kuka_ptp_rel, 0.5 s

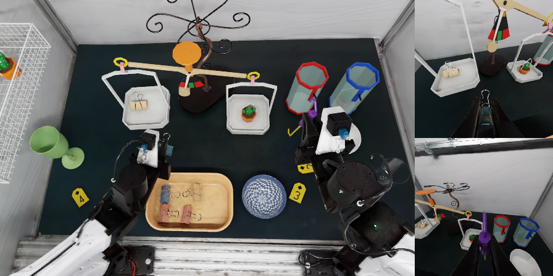R joints 40 45 39 1 32 3, 287 -178 320, 99 15 -9, 15 -99 0, 14. L joints -34 54 17 18 -20 -3, 296 179 161, 93 -21 -31, -24 -97 -6, 17. Camera 9 0 876, 39 7 -92, 2 -100 -7

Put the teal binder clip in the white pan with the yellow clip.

R: GRIP(0.0)
L: PTP_REL {A1 1.81, A2 4.38, A3 1.06, A4 4.29, A5 -3.95, A6 -1.98}
L: GRIP(9.9)
